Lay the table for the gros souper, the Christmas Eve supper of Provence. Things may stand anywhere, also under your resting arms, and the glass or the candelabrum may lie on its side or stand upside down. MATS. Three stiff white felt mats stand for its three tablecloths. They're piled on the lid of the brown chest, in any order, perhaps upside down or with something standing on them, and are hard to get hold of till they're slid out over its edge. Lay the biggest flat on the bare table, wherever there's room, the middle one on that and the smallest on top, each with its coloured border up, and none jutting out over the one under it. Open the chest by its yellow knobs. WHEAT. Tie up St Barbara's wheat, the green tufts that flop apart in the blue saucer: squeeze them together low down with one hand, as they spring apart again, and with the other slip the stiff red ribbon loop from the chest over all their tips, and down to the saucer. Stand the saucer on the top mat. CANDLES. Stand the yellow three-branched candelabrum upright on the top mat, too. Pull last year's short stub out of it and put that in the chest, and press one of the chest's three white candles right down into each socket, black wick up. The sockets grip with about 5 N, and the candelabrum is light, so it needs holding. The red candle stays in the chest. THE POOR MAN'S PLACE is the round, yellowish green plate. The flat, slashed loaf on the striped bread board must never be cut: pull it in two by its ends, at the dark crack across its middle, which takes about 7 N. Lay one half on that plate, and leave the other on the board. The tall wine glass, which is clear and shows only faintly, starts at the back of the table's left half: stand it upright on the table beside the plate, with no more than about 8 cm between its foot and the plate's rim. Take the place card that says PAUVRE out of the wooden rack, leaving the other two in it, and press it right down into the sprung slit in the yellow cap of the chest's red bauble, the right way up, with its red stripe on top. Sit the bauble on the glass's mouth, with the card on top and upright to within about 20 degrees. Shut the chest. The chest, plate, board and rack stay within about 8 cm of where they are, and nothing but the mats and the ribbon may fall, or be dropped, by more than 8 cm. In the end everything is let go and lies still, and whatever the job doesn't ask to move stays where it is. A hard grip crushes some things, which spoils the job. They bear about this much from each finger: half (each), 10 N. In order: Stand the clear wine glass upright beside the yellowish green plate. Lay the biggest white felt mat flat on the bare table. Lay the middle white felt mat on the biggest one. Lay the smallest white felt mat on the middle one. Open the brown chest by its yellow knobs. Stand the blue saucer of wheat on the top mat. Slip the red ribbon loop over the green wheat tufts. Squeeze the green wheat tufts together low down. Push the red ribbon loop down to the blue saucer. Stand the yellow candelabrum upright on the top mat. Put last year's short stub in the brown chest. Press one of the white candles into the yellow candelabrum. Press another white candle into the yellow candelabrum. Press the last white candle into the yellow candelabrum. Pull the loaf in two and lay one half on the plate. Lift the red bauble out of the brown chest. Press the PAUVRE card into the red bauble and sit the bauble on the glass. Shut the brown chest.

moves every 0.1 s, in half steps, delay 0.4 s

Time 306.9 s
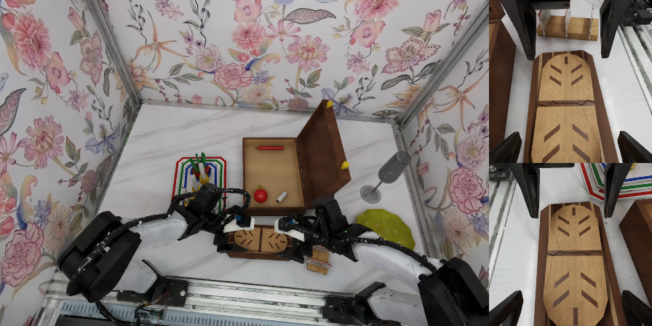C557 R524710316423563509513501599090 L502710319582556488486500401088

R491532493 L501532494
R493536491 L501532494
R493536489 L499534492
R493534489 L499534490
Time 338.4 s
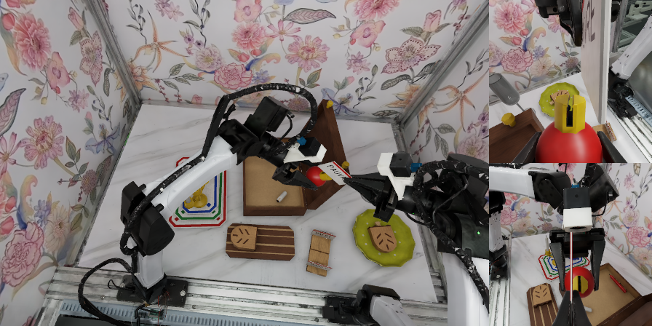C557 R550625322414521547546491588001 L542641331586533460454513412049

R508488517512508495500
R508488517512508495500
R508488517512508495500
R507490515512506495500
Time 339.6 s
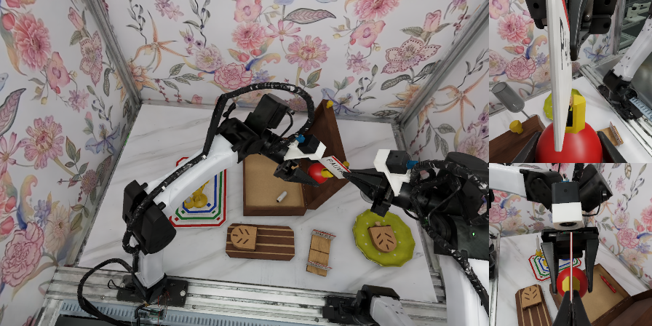C557 R550625325417521552550486586001 L543639332586530459453517413049

R505500491
R507500489
R501498488
R499498488
R497496488
R497494488
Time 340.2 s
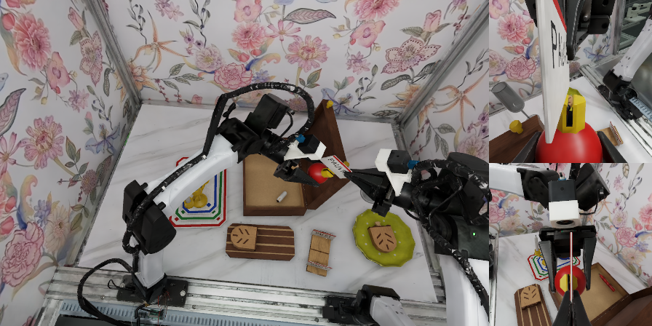C557 R551625326418521553551486585001 L543639332586530459453517413049

R497494490
R497494490
R497494492
R499494494
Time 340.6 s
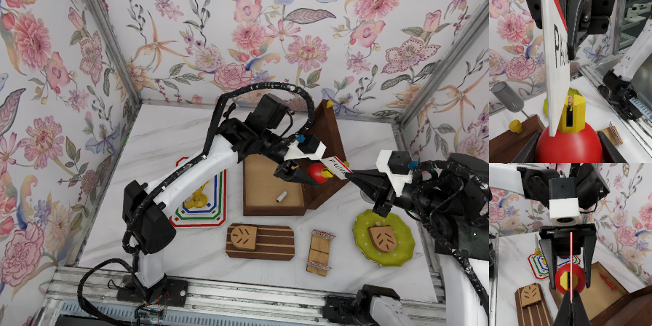C557 R551625325418521553551487585001 L543640332586530459453517413049

R500496496
hold
hold
hold
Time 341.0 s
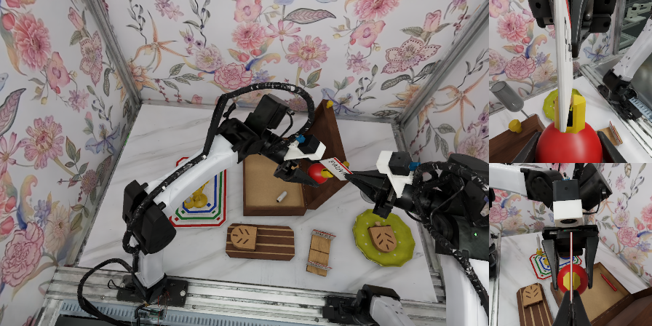C557 R551625324417521552550487586001 L543640332586530459453517413049

hold
R500500502
R500498504
R500498504
R501498506
R501500506
R501502506
R501502506
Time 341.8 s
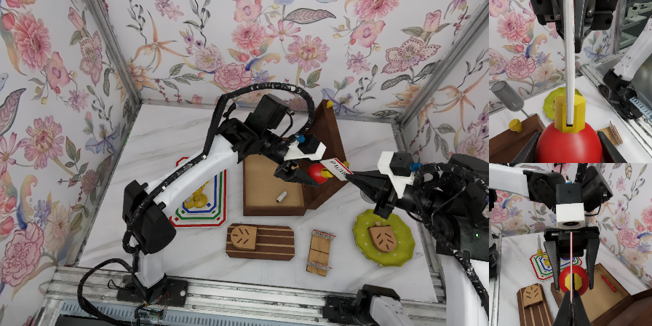C557 R551624324417520551549486586001 L543640332586530460453517413049

R501502506
R501502506
R500502504
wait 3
R500502502
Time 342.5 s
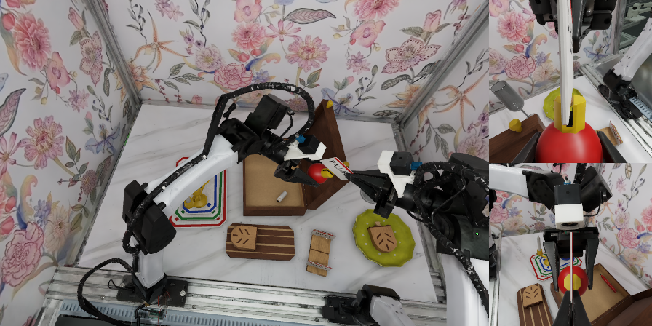C557 R551624324417521551549486586001 L543640332586530460453517413049

R500504502
R500508504498500500500
R502512504
R502516504494500501500
R500520504492500501500
R500522504492500503500
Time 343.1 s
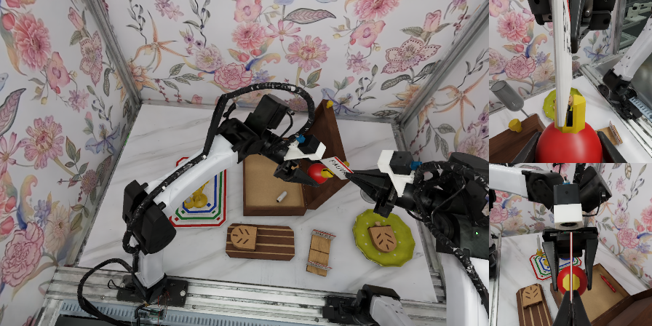C557 R551624325417521551549486586001 L543640332586530460453517413049

R500526504490500503500
R500524504492500501500
R500520502492500501500
R500516502494500501500
R500516502494500501500
R500518502494500501500
R500518502494500501500
